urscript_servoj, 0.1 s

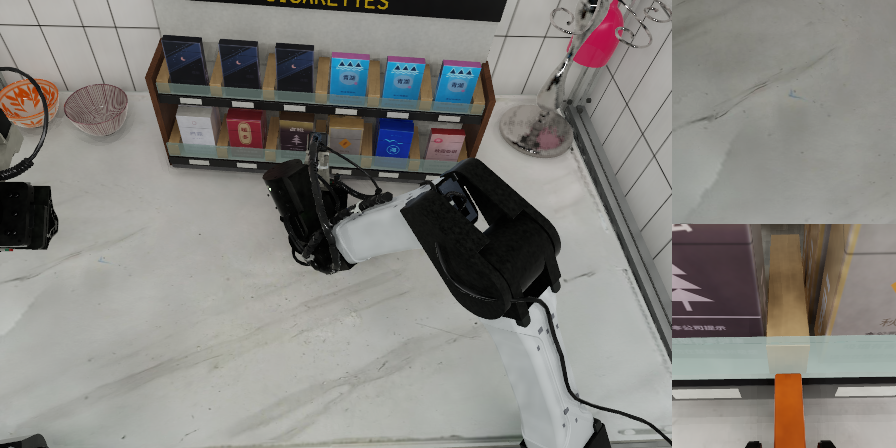R joints 42 128 74 19 42 25, 475 -27 51, 89 -9 -44, -9 -100 0, 24. L joints 8 64 65 -61 5 7, 269 327 219, 49 0 -87, -1 -100 0, 71. Camera -120 3 742, 59 -7 -80, -5 -100 5
servoj([0.7361, 2.2351, 1.2897, 0.3317, 0.7276, 0.4347]) # right
rq_move(189) # right
servoj([0.1445, 1.1088, 1.1269, -1.0637, 0.0817, 0.1233]) # left
rq_move(58) # left

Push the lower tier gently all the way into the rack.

servoj([0.7042, 2.2731, 1.3641, 0.3156, 0.6940, 0.4028]) # right
rq_move(219) # right
rq_move(55) # left
